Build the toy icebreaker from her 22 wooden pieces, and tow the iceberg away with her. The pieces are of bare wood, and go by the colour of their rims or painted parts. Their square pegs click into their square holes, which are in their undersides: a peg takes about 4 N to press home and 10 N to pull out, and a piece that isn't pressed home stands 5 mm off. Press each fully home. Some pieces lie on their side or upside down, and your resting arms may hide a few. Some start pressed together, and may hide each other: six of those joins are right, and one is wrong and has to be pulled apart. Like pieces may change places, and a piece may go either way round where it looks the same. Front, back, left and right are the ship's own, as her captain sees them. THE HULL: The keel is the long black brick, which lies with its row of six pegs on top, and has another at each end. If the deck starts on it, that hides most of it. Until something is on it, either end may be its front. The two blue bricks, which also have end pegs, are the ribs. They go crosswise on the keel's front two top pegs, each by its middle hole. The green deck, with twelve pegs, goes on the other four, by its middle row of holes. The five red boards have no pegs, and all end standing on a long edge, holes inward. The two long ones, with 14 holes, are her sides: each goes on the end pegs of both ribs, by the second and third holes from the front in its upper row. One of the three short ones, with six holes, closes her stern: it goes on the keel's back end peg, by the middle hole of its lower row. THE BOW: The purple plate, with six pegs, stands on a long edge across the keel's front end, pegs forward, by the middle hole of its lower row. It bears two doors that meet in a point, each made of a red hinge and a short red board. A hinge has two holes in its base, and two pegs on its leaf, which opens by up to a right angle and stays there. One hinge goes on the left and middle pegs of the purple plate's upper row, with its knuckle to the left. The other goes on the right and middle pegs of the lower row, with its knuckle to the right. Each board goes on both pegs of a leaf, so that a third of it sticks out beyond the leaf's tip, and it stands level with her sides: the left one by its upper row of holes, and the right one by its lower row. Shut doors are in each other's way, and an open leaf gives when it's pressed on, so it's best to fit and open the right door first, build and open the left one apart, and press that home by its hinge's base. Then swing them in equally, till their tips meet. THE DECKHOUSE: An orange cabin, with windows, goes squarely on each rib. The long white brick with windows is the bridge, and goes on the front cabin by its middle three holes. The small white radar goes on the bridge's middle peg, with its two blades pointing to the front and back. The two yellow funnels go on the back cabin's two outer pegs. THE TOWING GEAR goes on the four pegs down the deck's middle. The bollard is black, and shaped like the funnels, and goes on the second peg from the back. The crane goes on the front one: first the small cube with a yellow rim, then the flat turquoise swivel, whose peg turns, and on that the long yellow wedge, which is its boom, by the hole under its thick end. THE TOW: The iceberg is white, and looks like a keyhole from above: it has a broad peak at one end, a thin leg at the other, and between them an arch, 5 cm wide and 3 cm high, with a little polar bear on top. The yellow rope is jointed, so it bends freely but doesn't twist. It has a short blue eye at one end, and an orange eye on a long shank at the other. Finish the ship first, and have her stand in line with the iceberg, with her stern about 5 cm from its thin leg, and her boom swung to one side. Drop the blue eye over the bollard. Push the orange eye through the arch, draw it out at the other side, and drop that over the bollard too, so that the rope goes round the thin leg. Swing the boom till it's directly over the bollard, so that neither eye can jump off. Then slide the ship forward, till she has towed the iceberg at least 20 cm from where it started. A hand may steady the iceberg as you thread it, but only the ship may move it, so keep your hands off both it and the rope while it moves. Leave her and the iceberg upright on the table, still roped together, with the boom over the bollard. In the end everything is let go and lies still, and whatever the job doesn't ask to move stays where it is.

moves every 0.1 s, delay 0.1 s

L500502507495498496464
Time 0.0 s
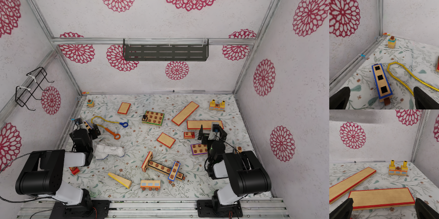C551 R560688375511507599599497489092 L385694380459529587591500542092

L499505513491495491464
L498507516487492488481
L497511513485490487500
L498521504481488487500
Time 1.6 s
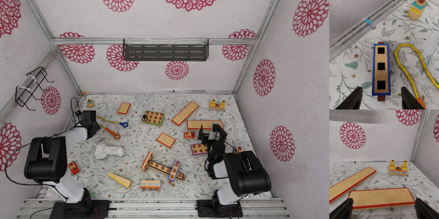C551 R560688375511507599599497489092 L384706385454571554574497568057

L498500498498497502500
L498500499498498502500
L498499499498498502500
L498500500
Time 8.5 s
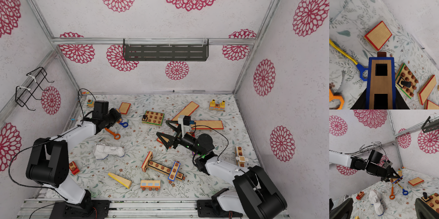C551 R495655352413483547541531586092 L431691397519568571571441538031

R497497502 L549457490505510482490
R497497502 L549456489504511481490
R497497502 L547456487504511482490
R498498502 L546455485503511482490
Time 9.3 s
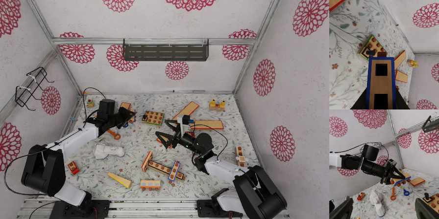C551 R494654353414483547540533585092 L455679388550559564557423527031

L542455475501513482490
L542453473500513482490
L541452470500514482490
L539453470500513483490
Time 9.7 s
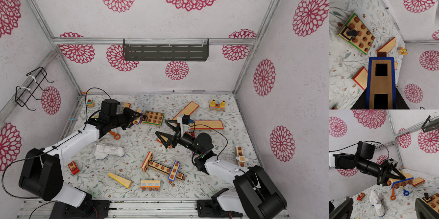C551 R494654353414483548541533585092 L465673381563554556549416524031

L537453467499514483490
L535453466498514484490
L532454467498514485490
L525459474500511487490
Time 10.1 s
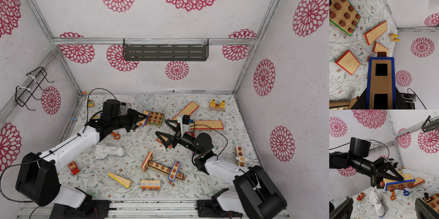C551 R494654353414483548541533585092 L476666372576547544540412523031

L521463476500510489490
L518465478500509490490
L518466478500509490490
L516466479501508491490
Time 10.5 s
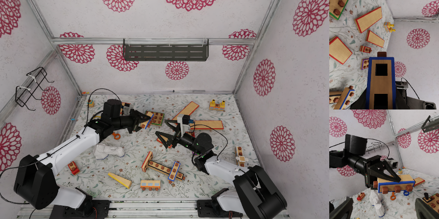C551 R494654353414483548541533585092 L480663367582544538537410525031

L514466481502508491490
L513467483502507492490
L512469484502507492490
L512469485503506492490
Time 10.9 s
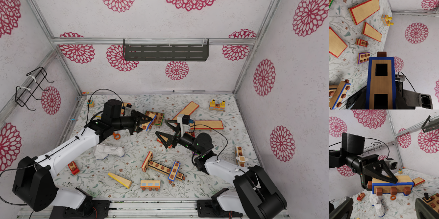C551 R494654353414483548541533585092 L482661364584542534535410525031

L512469484503506493490
L511469486503506493490
L509471488504505493490
L507473490504504494490
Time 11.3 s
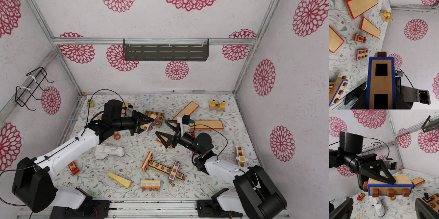C551 R494654353414483548541533585092 L484659362586540531533409526031

L507474491504504494490
L507474492504504495490
L507475492504504495490
L505477493504503495490
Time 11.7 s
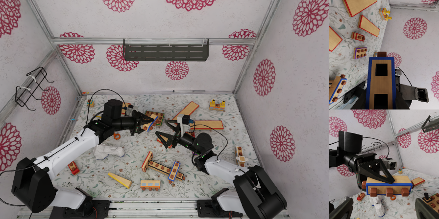C551 R494654353414483548541533585092 L484658361587539530532409525031

L503484495503502497490
L502492499
L502497502
L501501502
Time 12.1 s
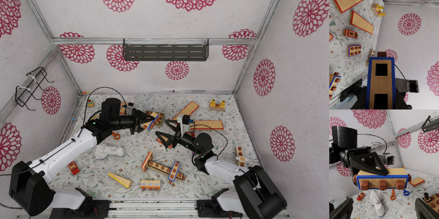C551 R494654353414483548541533585092 L485652359589535529529407521031

L500503502
L500504502
L500504502
L500504502
L500504502
L500503502
L500503501
hold
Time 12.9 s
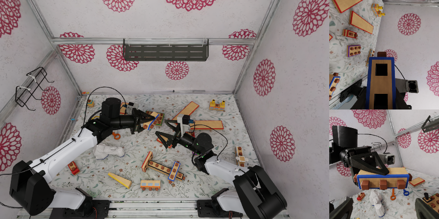C551 R494654353414483548541533585092 L486652360589535529530407521031

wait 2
R495499503
R491498506500499501500
R488497508500498501500
R491499508
R492499506
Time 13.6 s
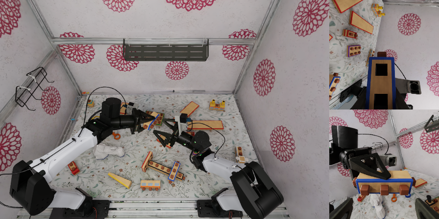C551 R491653355413483546539533586092 L486652360589535529529407521031

R493498504
R492499505
R493499506
R495500507
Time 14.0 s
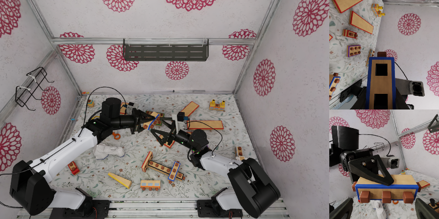C551 R488652355412482544537532587092 L486652360589535529529407521031

R498502506
R500503506
R501504505
R501503504
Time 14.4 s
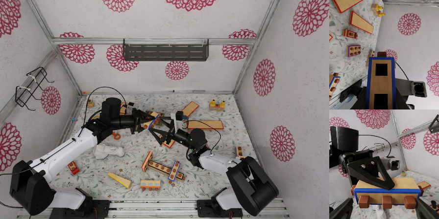C551 R487652356412482544537532587092 L486652360589535529529407521031

R501503504
R501503504
R500503503
R500502502
hold
R500501501500500500460
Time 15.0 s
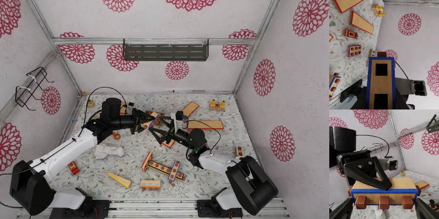C551 R487652357413482546539533586092 L486652360589535529530407521031

R500501500500500500460
R500501500500500500460
R500501500500500500460
R500500500500500500460
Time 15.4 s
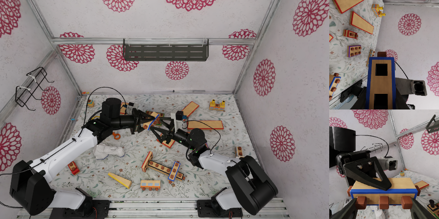C551 R487652357413482546539533586077 L486652360589535529530407521031

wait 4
L500499500500500499516
L500500500500500499516
L500499500500500499514
hold
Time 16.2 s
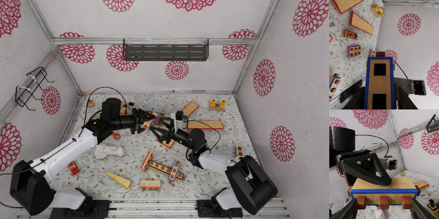C551 R487653357413482546539533586077 L486652360589535530529407521045

hold
hold
hold
hold
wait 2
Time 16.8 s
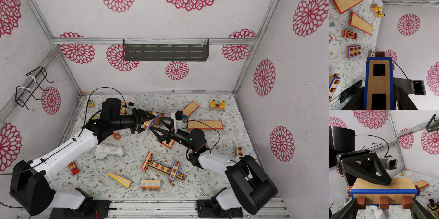C551 R487653357413482546539533586077 L486652360589534530529407521045

L490496497
L480493495
L473490491
L468490490500500502500
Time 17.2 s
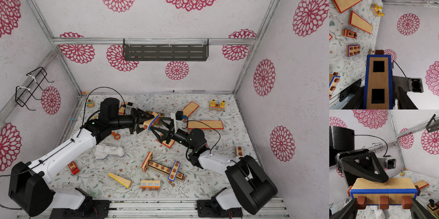C551 R487653357413482546539533586077 L482650359589533530528406521045

L469493487
L470495487499501503500
R506494498496502494490 L467503497502498508500
R512487496493503489490 L464512506504494513500
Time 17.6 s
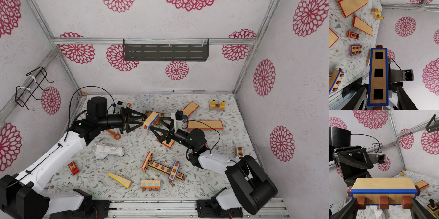C551 R487653357413484546539534585077 L472647357588534533529407521045

R512485496494503489490 L472513508504494513500
R516489491493504486490 L469513511506493516500
R519507487487504481490 L464511513508492518500
R517517489486504481490 L467507513508492516500
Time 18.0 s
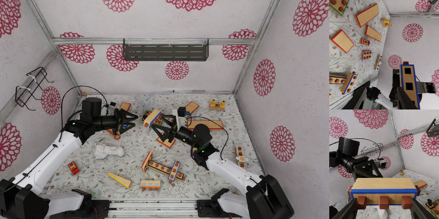C551 R491644352413493548543533584077 L463652360581544539539410521045

R518518485487503481490 L463509511507492518500
R516525483486502479490 L460510509507493521500
R513527486487502481490 L464507507506494518500
R518525479488502480490 L461509505506494520500
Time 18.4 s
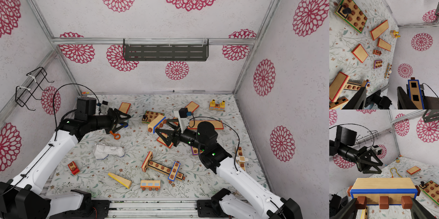C551 R496645346414512550551535579077 L453656364570554547551416520045

R522524474488501479490 L458511502504494522500
R520521475490500482490 L462508502504495520500
R517523476491499482490 L459508499503496522500
R514530479490499480490 L456510496502497523500
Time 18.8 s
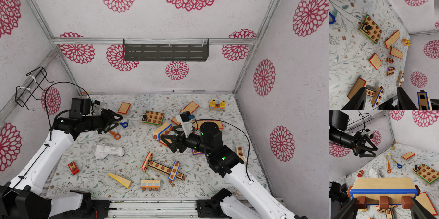C551 R501648340418527550557533575077 L444659365559562551562424521045

R510529483491499482490 L460508495501497521500
R510527484492498482490 L458508492500498522500
R511527485492497481490 L456508489499499524500
R509522487494497484490 L460506489498499521500
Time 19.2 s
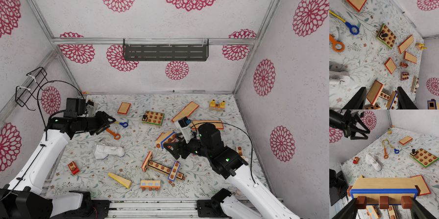C551 R505656334424547545562529573077 L432663364544573553575438523045

R510523486494496482490 L458507485497500522500
R512524483493495481490 L457507482495501523500
R511520485494496483490 L462506482495501520500
R513520483494495482490 L460505479494502521500
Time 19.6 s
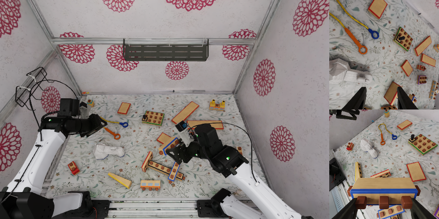C551 R507661331431560541564524573077 L422665361531580552584451525045

R516521481494494481490 L458505475492502522500
R514518483494494483490 L463503477493502520500
R516519483494494482490 L463502473491503521500
R517520481493493481490 L462503469489505521500
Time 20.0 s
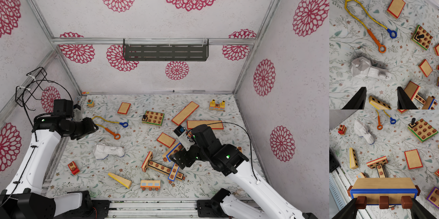C551 R511665327440572535565517574077 L412667356518587547591467526045

R515517483494494484490 L465501471489504519500
R513519485493493483490 L464501467487505519500
R512522487493492481490 L464500463486506519500
R509520490493492484490 L469499466487505517500
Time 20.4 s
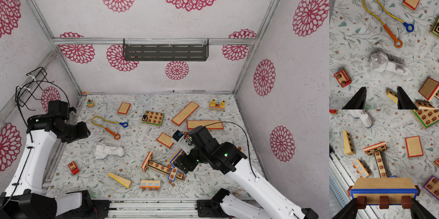C551 R514670322451582528563512577077 L403668350505592539596484525045

R511521489493491482490 L479499474490504512500
R513520487493491481490 L489498482493503508500
R511524488492489478490 L492497488495502505500
R510528490491488477490 L493496490496501504500
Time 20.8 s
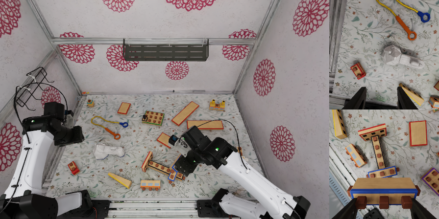C551 R516675320464591520559506581077 L398669345497595532597495522045

R508533493491488476490 L494496491497501503500
R506535495491487477490 L494496492497500503500
R505535495492488479490 L496497493498500502500
R506532495492489482490 L498498495
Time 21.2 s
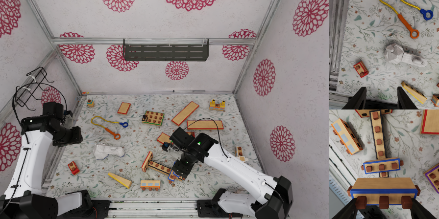C551 R516687319486599508548500587077 L396668343495595530598498522045

R506529495493491484490 L499500497
R507523494494493488490
R507522494496495491490
R508520493496496494490
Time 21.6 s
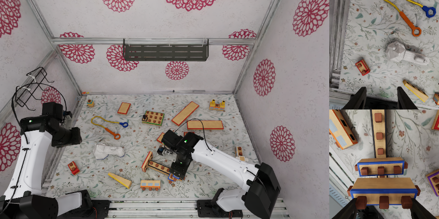C551 R516693320495600504543498590077 L396668342495596529598499521045

R508519493496497495490
R507518494496498495490
R507518494496498495490
R507518493496498495490
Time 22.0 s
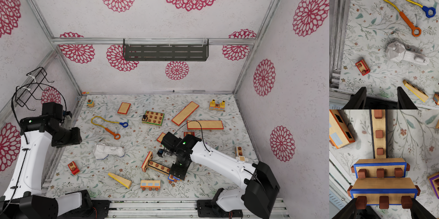C551 R516696320497600505542497591077 L396668342495595529598499521045

R507518493495498495490
R507516493496498495490
R508516492495498495490
R508516492495498495490
R508516492495498495490
R508516492495499495490
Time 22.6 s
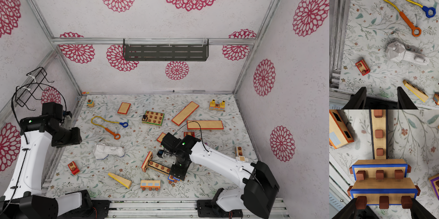C551 R516697320497600505541497591077 L396668342495595529598499521045

R508516493495499495490
R508516492495499495490
R508516492495499495490
R508516492495499495490
R508516492495499495490
R508516492495499495490
R508516492495499495490
R508516493495499495490
R508516492495499495490
R509519491494499494490
R510522489494498493490
R511524488493498492490
R512527487493498492490
R513529485492498491490
R513531484491498490490
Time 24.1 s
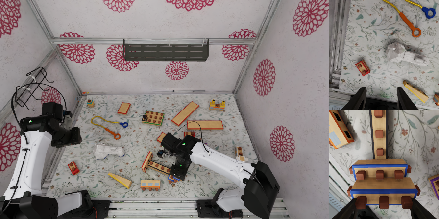C551 R516697320496600505541497591077 L396668342495595530598499521045

R513531485491498490490
R513531485490498490490
R513530485491498490490
R513530485491498490490
R513529485491498490490
R513530485490499490490
R513530485490499490490
R513529485490499491490
R513529485491499491490
R513529485491499491490
R513530485490499490490
R513530485490499490490
R513529485490498490490
R513529485491498491490
R500500500500500500490
hold
R500503499
R500503499
R500503499
R500503499
R500503499
R500503500
R501503499
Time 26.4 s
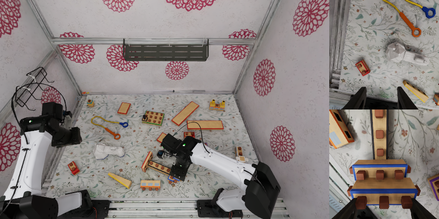C551 R516697319496600506540496592077 L396668342495595530598499521045

R502500498498500498490
R504497496497500497490
R506497494496500496490
R509498491495500495490
R509498490495499496490
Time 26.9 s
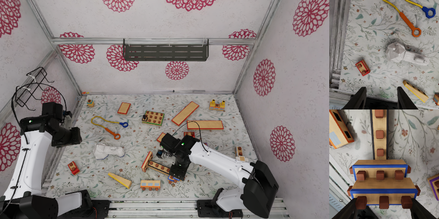C551 R516697320498600505540496592077 L396668342495595530598499521045

R509498490495500496490
R509498490495500496490
R509498491496500496490
R509498491496500497490
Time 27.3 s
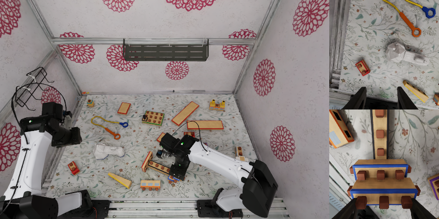C551 R516696320498600505540496592077 L396668342495595530598499521045

R509498491496500497490
R508498492496500497490
R505498494
R502498497
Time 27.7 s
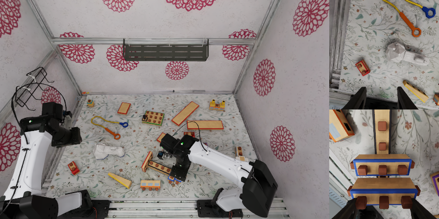C551 R518696318502600502539498592077 L396668342495595530598499521045

hold
hold
R498499501
hold
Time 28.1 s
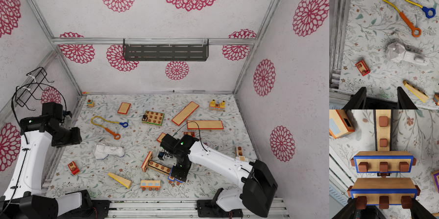C551 R518696317503600501539498592077 L396668342495595530598499521045

hold
R499503502501500502490
R498506503
R498509503502501503490
R499509503
R500511501
R499511501501500501490
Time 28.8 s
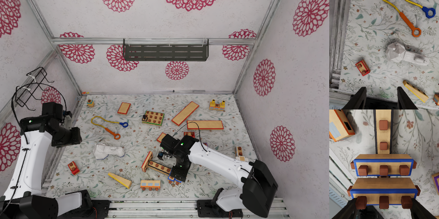C551 R518697318501600502540498592077 L396668342495595530598499521045

R498512500
R499510501
R500508500
R500507500
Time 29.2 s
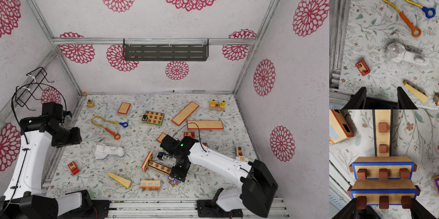C551 R517699318500600502540498592077 L396668342495595530598499521045

R501507499
R501506500
R500506500
R500505500
R500503500
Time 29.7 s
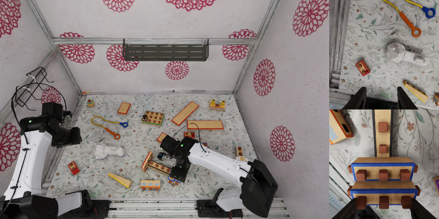C551 R517700318500600502540498592077 L396668342495595530598499521045

R500502500
R500501500
R501501499
R500503499
R500505499499499499490
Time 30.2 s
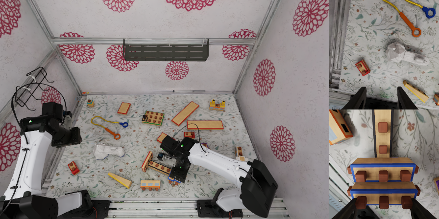C551 R517700318500600503539498592077 L396668342495595530598499521045

R500504499
R500503500
hold
hold
